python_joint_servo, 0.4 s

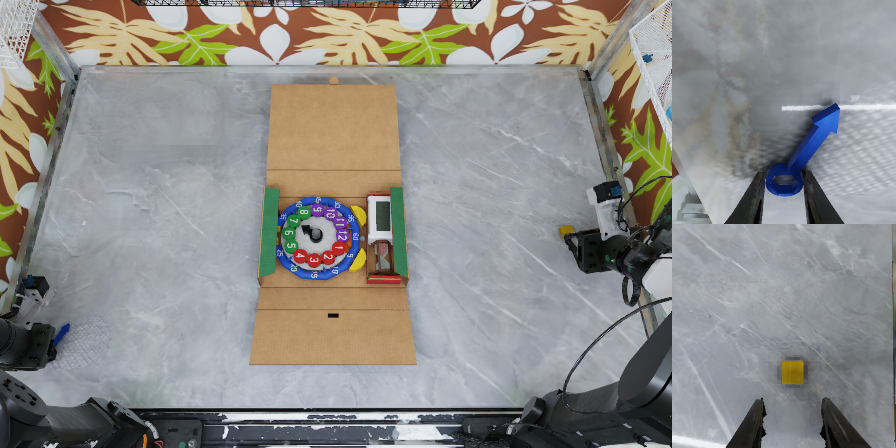R joints -35 92 45 -13 -26 -37, 332 -447 48, 61 10 -79, 17 -99 0, 42. L joints 53 87 42 -43 -1 54, 137 487 14, 0 3 -100, -3 -100 -3, 24. Camera -4 -2 854, 41 -1 -91, -1 -100 0
right.servo_j([-0.612, 1.606, 0.785, -0.220, -0.456, -0.652])
right.gripper.move(0.042)
left.servo_j([0.920, 1.515, 0.731, -0.757, -0.020, 0.945])
left.gripper.move(0.024)

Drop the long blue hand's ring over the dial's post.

left.servo_j([0.908, 1.454, 0.802, -0.893, -0.020, 0.946])
left.gripper.move(0.000)
